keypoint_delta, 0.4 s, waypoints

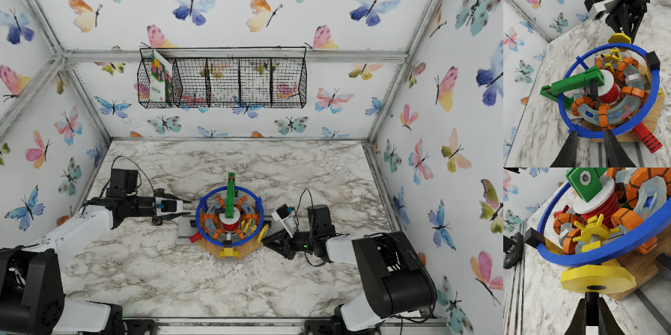R 52 813 363, -88 44 18, 41 52 75, 13. L -193 710 423, 86 44 24, -1 49 -87, 27. Camera 883, 0 78 63, 100 0 0

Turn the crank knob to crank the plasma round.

R499500492507508521505497514 L500500500500502496500497503
